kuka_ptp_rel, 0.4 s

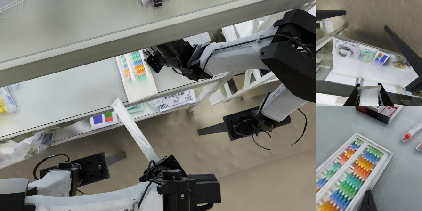R joints 44 104 43 20 5 4, 326 -16 35, 60 46 -65, 60 -80 -1, 0. L joints -105 96 67 -65 -8 55, -50 43 73, 15 4 -99, -32 95 -1, 27. Camera 23 27 685, 17 -5 -98, -28 -96 0

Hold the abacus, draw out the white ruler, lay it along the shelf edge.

R: PTP_REL {A1 -0.17, A2 -9.77, A3 -4.01, A4 -6.36, A5 -1.00, A6 -0.60}
R: GRIP(28.0)
L: PTP_REL {A1 8.06, A2 -5.13, A3 -5.25, A4 0.35, A5 -0.12, A6 -1.93}
L: GRIP(0.0)
